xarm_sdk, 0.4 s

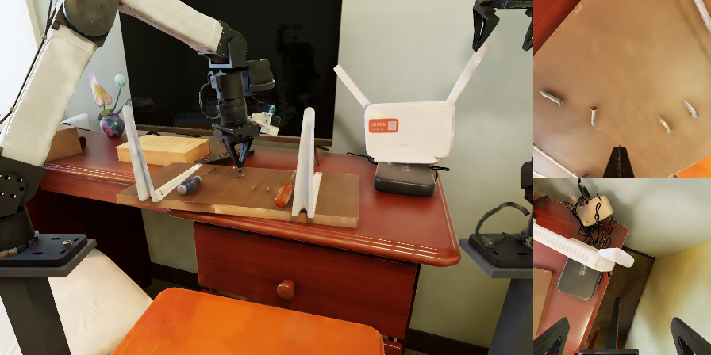R 278 -447 310, 45 0 -89, -1 -100 0, 95. L 281 80 68, 1 -8 -100, -81 -58 3, 2. Camera -408 1 289, 94 2 -35, 2 -100 -1
right.set_servo_cartesian([278.0, -447.1, 309.6, -179.7, -26.8, -0.7])
right.set_gripper_position(850)
left.set_servo_cartesian([280.7, 79.7, 68.2, 178.1, -4.1, -54.3])
left.set_gripper_position(19)

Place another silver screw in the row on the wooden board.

right.set_servo_cartesian([277.9, -447.0, 309.7, -179.7, -26.8, -0.7])
left.set_servo_cartesian([261.4, 99.2, 80.2, 180.1, -8.0, -30.9])
left.set_gripper_position(0)
